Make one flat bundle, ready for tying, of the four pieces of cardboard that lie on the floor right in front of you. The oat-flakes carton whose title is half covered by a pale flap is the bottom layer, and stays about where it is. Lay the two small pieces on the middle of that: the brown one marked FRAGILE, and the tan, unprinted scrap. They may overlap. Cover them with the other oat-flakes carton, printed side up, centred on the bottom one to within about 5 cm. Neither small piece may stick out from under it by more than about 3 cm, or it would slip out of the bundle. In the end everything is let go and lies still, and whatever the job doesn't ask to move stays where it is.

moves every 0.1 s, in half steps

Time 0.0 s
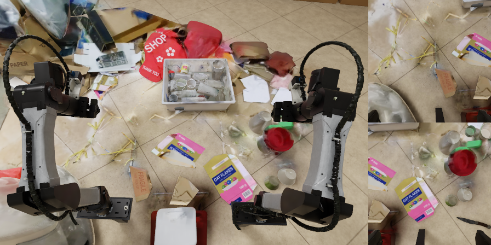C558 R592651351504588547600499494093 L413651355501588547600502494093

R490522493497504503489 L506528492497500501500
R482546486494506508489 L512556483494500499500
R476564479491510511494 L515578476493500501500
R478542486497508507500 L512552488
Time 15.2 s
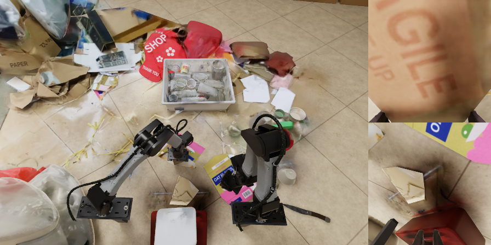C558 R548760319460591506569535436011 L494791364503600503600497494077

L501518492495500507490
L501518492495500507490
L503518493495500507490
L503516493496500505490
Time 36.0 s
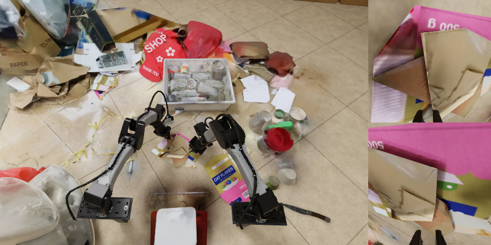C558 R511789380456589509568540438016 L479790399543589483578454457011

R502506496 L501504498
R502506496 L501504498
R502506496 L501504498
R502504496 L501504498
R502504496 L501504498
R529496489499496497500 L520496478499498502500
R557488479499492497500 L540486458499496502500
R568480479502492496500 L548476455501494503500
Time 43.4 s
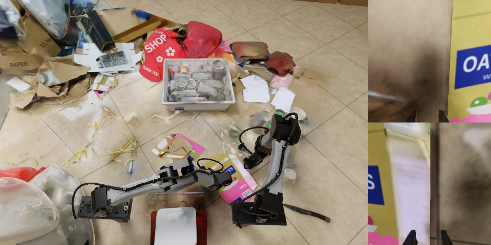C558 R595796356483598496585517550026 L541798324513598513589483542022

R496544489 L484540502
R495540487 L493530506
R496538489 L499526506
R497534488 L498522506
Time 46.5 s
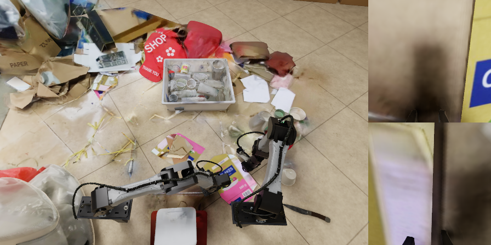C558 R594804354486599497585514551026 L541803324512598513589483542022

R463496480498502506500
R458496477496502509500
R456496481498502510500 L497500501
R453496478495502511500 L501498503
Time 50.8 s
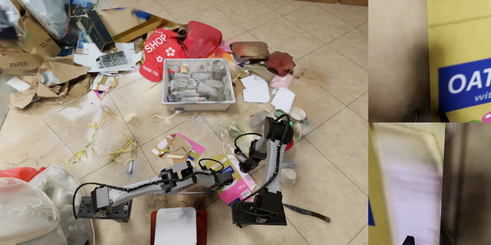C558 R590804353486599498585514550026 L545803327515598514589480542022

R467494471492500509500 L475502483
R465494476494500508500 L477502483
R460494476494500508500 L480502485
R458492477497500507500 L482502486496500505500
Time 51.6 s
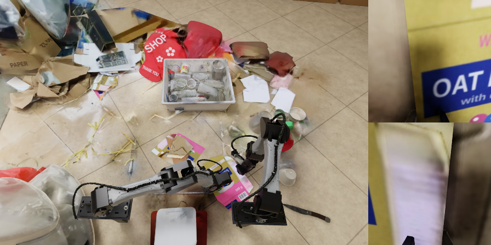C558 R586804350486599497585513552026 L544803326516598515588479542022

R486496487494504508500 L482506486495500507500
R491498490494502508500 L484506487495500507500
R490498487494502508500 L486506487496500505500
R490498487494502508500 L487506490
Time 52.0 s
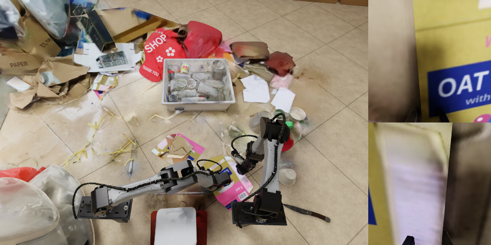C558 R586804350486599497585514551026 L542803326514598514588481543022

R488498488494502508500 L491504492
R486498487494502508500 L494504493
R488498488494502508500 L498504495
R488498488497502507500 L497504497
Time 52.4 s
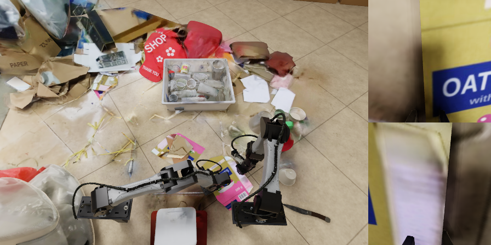C558 R586804350485599496585515551026 L542803325514598514588482543022

R488498488497502507500 L497504497
R490498487497502507500 L497504497
R490498487496500505500 L497504497
R494498489 L497504497
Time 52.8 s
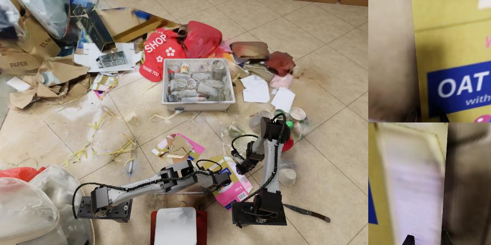C558 R584803350482598496585517550026 L542803325514598514588482543022

R497500492 L497504497
R502500494 L497504497
R503500497 L497504497
R503500497 L497504497
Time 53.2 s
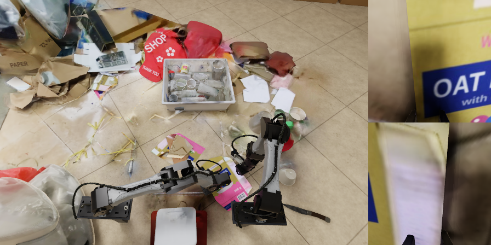C558 R584803349481598495584519550026 L542803325514598514589482543022

L496504498
R504500500 L498504499
hold
hold
R503500503
R503500503
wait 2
R497500497 L504500502
R492500494500500500500 L507498503
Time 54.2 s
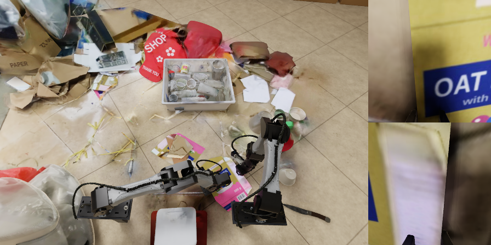C558 R584803349481598495585519550026 L541803325513598513589483543022

R490502493 L512496507502500496500
R489502495 L515496511
R486502492499500502500 L520494513503500493500
R483502488497500503500 L526492516504498491500
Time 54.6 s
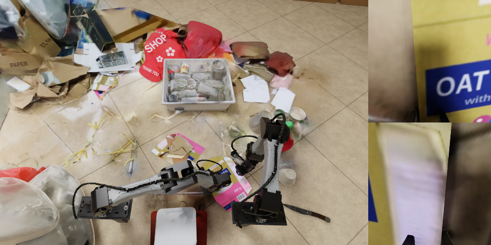C558 R584803349482598495585517550026 L541803325512598513589484543022

R481502488496500505500 L526492516506498492500
R481502488496500505500 L526492516506500492500
R481502488498500506500 L526492516505500489500
R481500488498500506500 L526492516505500489500
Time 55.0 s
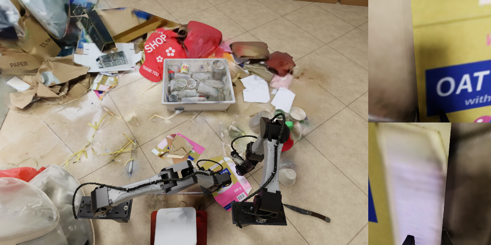C558 R584803349483598495585517550026 L541803325511599512589484543022

R481500488498500506500 L527492514505498489500
R481500488495500507500 L526492516505498489500
R481502488495500507500 L526492516505498489500
R481500488495500507500 L523492512504500491500
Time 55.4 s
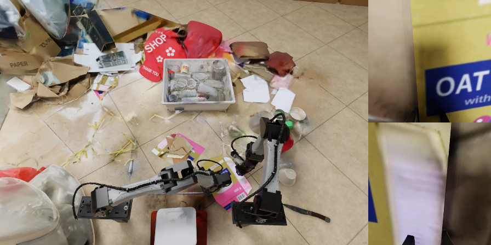C558 R584803349483598496585517550026 L541803325512599512589484543022

R481500488495500507500 L523492512504500491500
R481500488495500507500 L519494511503500493500
R481500488495500507500 L518494510503498493500
R481500488495500507500 L517494512503498493500
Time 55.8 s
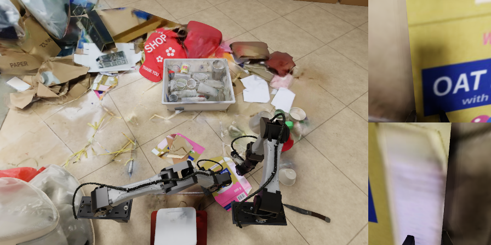C558 R584803349483598496585517550026 L542803325512598512589484543022

R481500488495500507500 L518494510503500493500
R481500488495500507500 L516494509503500493500
R481500488495500507500 L517494507503500493500
R483502488495500507500 L517494507503500493500
R481500488495500507500 L517494507503500493500
R481500488495500507500 L517494507503500493500
R481500488495500507500 L517494507503500493500
R483500488497498507500 L517494507503500493500
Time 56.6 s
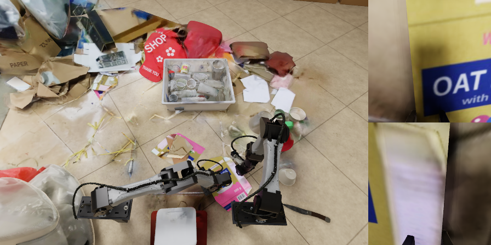C558 R584803349483598496585517549026 L542803325512598512589484543022

R483500488497498507500 L517494507503500493500
R471502477494498508500 L532488516505500489500
R460502467493498512500 L548480525506498487500
R456502461492498514500 L556472526507498483500
R453500458490498518500 L562464527509500480500
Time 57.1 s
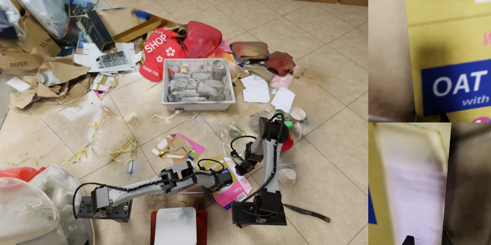C558 R584804349485599496586515550026 L542803325509599512589486543022

R450498454489498521500 L564456528510500476500
R448496454486498522500 L568448529511500474500
R448494454486498522500 L568442529511500474500
R448492454486498522500 L566436528511500474500
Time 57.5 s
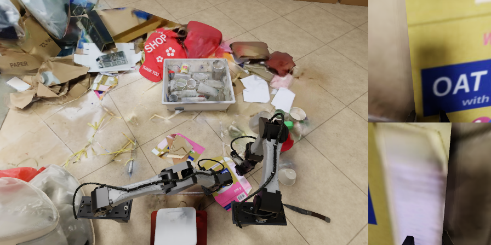C558 R584804349485599497586514550026 L542803325510599512589486543022

R450488454486498522500 L566428528511500474500
R450484454486498522500 L566420528511500474500
R450478454486498522500 L563410530511500474500
R452472460486498522500 L565402530511500474500
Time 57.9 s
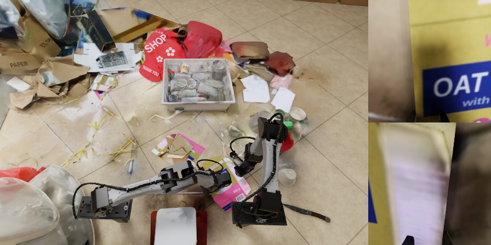C558 R582803346485599495585516550026 L540803324509599511589487543022

R454466469488500523500 L567392536512500472500
R460460487491500522500 L576382541513500469500
R464464498494500519500 L584384543513500469500
R468470499495500517500 L589392545513500469500
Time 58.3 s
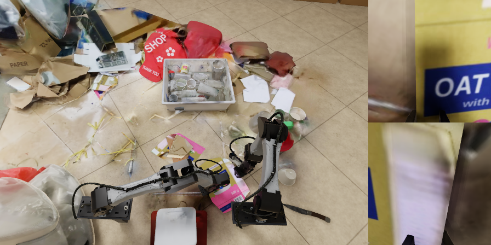C558 R581801345482598492585519550026 L538801323508599511590488542022

R464472502495502517500 L579398549513500469500
R458468501494502519500 L568396553514502467500
R450468511494504519500 L561396561514502467500
R447470521496504520500 L559400569515504465500
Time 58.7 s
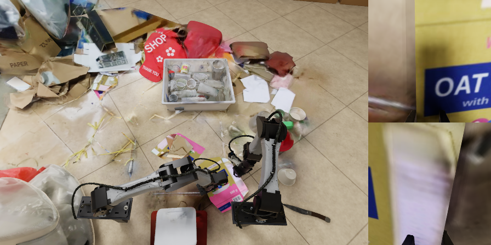C558 R579800345481598490585522549026 L535799325509599511590487541022

R443474530497506518500 L556406577515504465500
R439476530496506520500 L550410576515506465500
R433476530496508520500 L545410578515508465500
R430476531496510520500 L542410579517510466500
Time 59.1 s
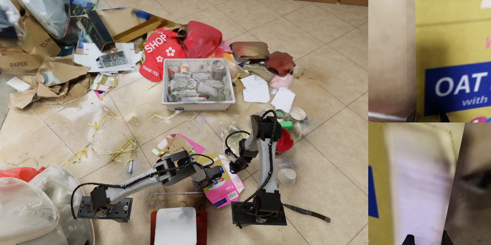C558 R573799350479597490585523547026 L529798330512599511590484540022

R427476534496510520500 L538412584517512466500
R424478535496512520500 L534412587517512466500
R419478541497512518500 L533414590517514466500
R416480542497512516500 L529414593516514468500
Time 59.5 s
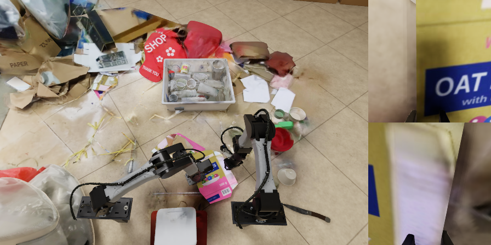C558 R565799355477597490586525544026 L520798337515598511591482537022

R414482543497512516500 L525416594515516470500
R412482543497512516500 L523416593515518471500
R410484542497514518500 L520418596516518472500
R409486539497514518500 L515420596516520472500
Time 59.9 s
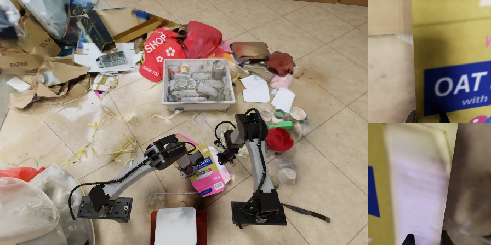C558 R556797363477597493588524541026 L511798346516598510593481533022

R407490538495514517500 L513420595516520472500
R405490538496512515500 L511422596516520474500
R404488541497512516500 L508422597516520474500
R406486542497512516500 L508424597516522474500
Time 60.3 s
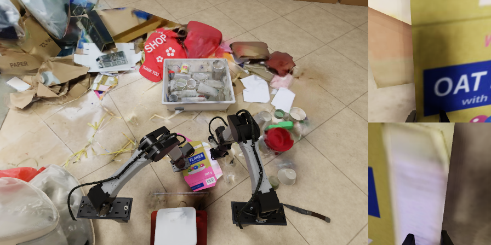C558 R547797369476597493590524536026 L501798353517598508594482530022

R406486542497512516500 L508424597516522474500
R405486544499512517500 L506424596517522475500
R405484544500510515500 L506426592517522475500
R403484543500510515500 L505428589517522477500
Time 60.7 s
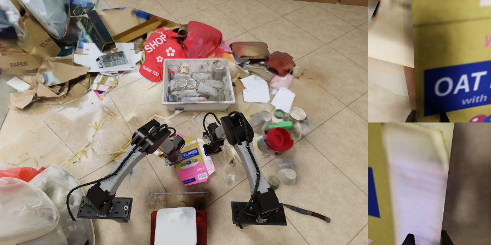C558 R536797376476597495592524530026 L490798363518598507595480525022

R407484545500508515500 L506428587514522478500
R407484543500508515500 L507430586514522478500
R412484543502508516500 L508430582513520480500
R415482542503508514500 L511432581513520480500
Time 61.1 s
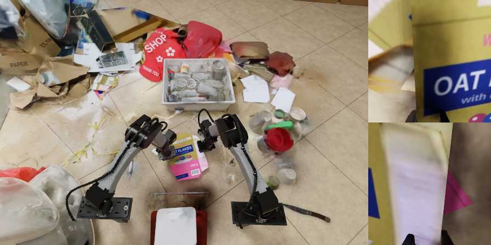C558 R528798381476597495594524526026 L481797370520598507596479520022

R415480540504506515500 L512434577511520479500
R417480541504504515500 L514436574511518481500
R420480539504504515500 L517438566511518481500
R422480538507502514500 L520442559509518480500
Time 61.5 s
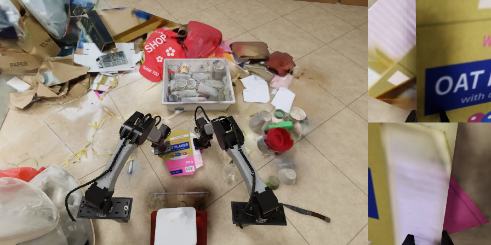C558 R522798385476597495595524521026 L474796377520598508596479516022

R428478536507502514500 L524446550507516479500
R431476533509500515500 L526448546506514481500
R436476531509498515500 L536462537506514481500
R441476531510496517500 L545476528504512480500
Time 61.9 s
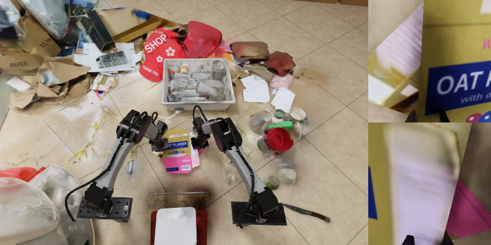C558 R520798385478597492596523518026 L472795382521597509597478513022

R449478532513496516500 L543492516503510482500
R454478535514496517500 L534506506500508485500
R462480542516498513500 L522506499498506488500
R473484543517498512500 L514498497498506490500
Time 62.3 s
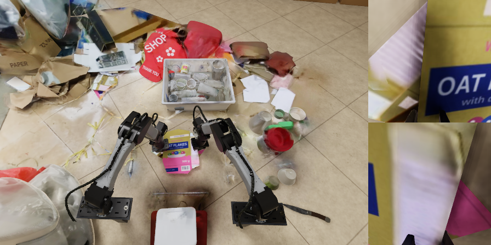C558 R520799384479597491596523517026 L472799382521597509597478512022

R488486547518500510500 L499490497498504495500
R503488549517500505500 L485488496497502497500
R514484549517500505500 L477484492
R522480549517500505500 L469482487
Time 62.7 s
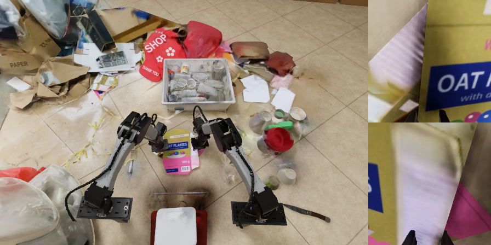C558 R521799385478597492596523518026 L471800382523597509596476511022

R523454547515500504500 L465454485
R521422553517500505500 L472424490
R506414566521500507500 L486420503
R489414580525498508500 L500426520
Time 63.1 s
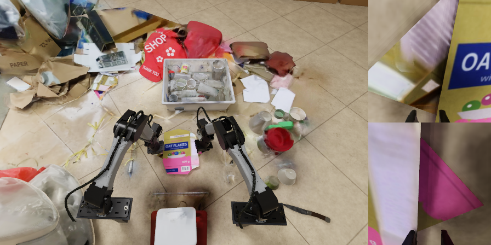C558 R526797382480597489596522516026 L466796379522597507597477512022

R481432583527498509500 L505446518
R488450569523498508500 L499462502
R490456563521498507500 L496466498
R490456563521500507500 L497470501
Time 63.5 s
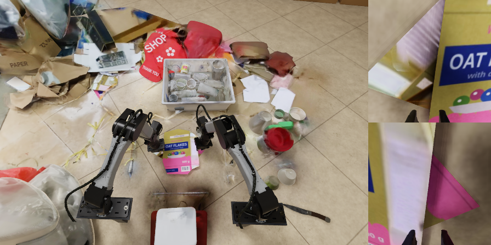C558 R525795383479597491596523518026 L467793380523597507596476511022

R489458561519500506500 L498476504
R490464553517500505500 L499488502
R491476535511500505500 L498498495
R496492514 L497504492
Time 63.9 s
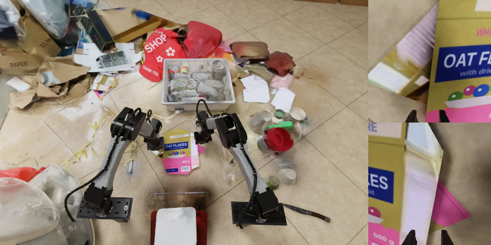C558 R524789392475597499595524520026 L467790381524597507596476511022

R501504498 L498504495
R504508491
R504508491
R504508491
R504508491
R503508493
R503508493
R501508492
R501508492
R501508492
R508468477498500499511 L490464487502500501512
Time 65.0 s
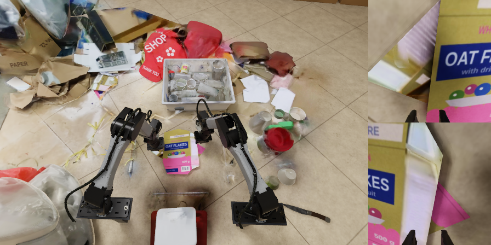C558 R524789392475597499595524520029 L466790380523597507596476511025

R513430460498500499511 L479424473502500501512
R516392452500500500517 L471388466502500501520
R507356479509500504512 L476368485507500499514
R501346494515500506518 L477368488507500499520
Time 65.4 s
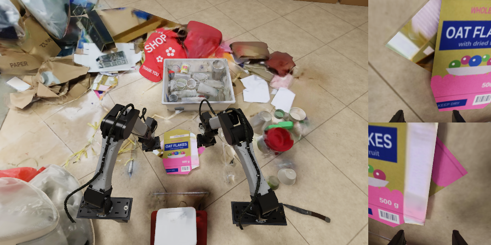C558 R528776381477597494595523519051 L462774374523597508596476512050

R503356484513500506512 L473378471502502501513
R502408486507500503506 L477426468497502503507
R502456490 L486466477495502502500
R501490494 L494498484493502501500
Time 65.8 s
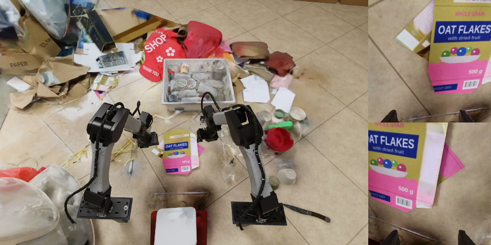C558 R528761381475597500595524520059 L459760373524596511596475511059

R502498490 L495506482492502503500
R502498490 L496506485493502501500
R501498492 L497506488
R501498494 L498506490
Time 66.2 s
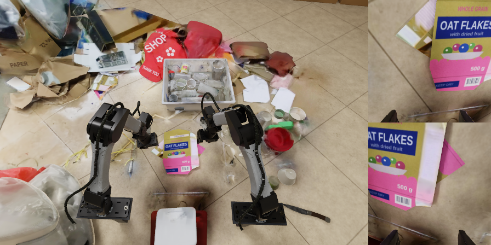C558 R528762379476597499595524520059 L459761372524597508596476511059

R498494499 L499504493
R497494501 L498504495
R497492503 L499504497
R497494503 L499504497
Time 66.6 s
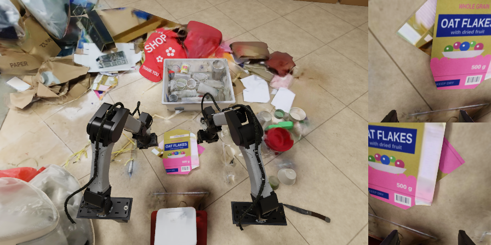C558 R529762379476597498595524519059 L459761371524597507596476511059

R496492505
R498494506
R498496504
hold
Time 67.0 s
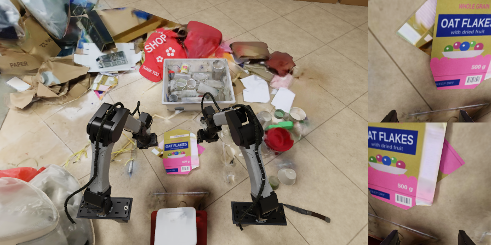C558 R528761379476597499595524520059 L459761371524597507596476511059

hold
hold
hold
hold
hold
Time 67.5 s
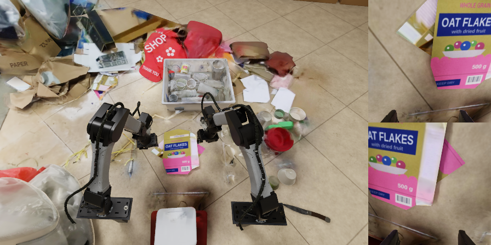C558 R528761379476597499595524520059 L459761371524597507596476511059

hold
hold
hold
hold
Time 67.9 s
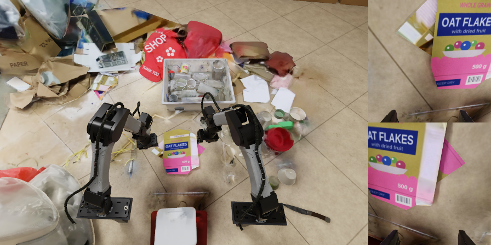C558 R528761379476597499595524520059 L459761371524597507596476511059

hold
hold
hold
hold
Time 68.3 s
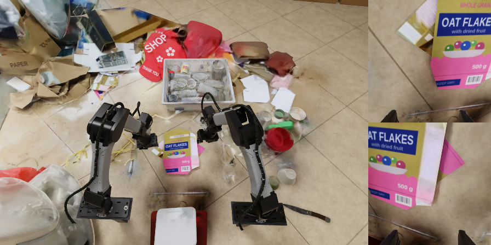C558 R528761379476597499595524520059 L459761371524597507596476511059

hold
hold
hold
hold
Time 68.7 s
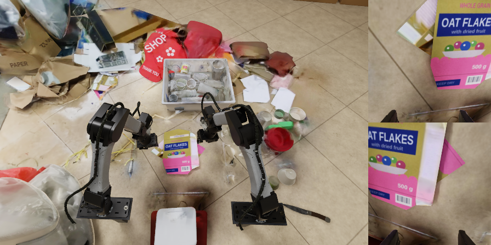C558 R528761379476597499595524520059 L459761371524597507596476511059

done
